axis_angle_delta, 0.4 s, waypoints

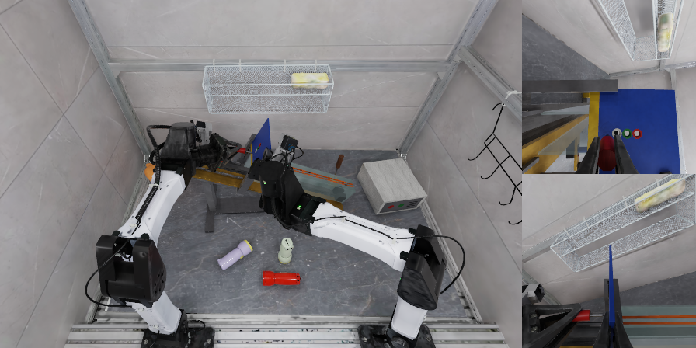R 402 51 363, 99 8 -8, 3 -90 -44, 4. L 460 142 320, 58 -73 -36, 2 -43 90, 16. Camera -114 72 896, 63 0 -77, -1 -100 0

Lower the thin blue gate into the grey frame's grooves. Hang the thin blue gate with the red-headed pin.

right position: 0.2 1.1 -1.8; rotation: -0.62 0.63 0.46 2.4; gripper: 0.0
left position: 0.2 -0.1 0.1; rotation: -0.48 -0.55 0.68 0.7; gripper: 0.0
